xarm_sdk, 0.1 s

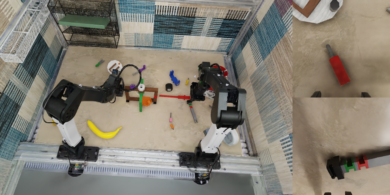R 328 -278 63, 2 14 -99, -100 2 -2, 14. L 391 162 32, 68 -3 -73, -5 -100 -1, 41. Camera -184 -28 946, 49 1 -87, 6 -100 2
right.set_servo_cartesian([328.3, -278.3, 62.9, -178.8, 8.2, -91.0])
right.set_gripper_position(130)
left.set_servo_cartesian([390.5, 161.9, 31.5, -179.3, -43.2, -3.4])
left.set_gripper_position(390)

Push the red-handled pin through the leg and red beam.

right.set_gripper_position(0)
left.set_servo_cartesian([406.7, 162.3, 27.5, -179.9, -45.2, -3.3])
left.set_gripper_position(392)
